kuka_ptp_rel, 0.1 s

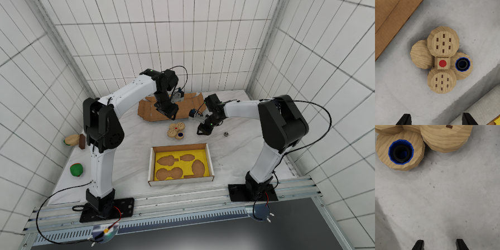R joints 26 97 59 -29 -19 -35, 328 -123 52, 23 43 -87, 86 -51 -3, 29. L joints -36 121 118 -75 2 10, 362 29 152, 15 -16 -98, -73 -69 0, 44. Camera -164 -1 675, 66 -7 -75, -11 -99 0

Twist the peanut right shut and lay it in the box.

R: PTP_REL {A1 0.00, A2 -0.13, A3 -0.18, A4 0.12, A5 0.09, A6 0.10}
R: GRIP(27.3)
L: PTP_REL {A1 -0.01, A2 0.21, A3 -0.77, A4 0.74, A5 0.07, A6 0.11}
L: GRIP(44.8)
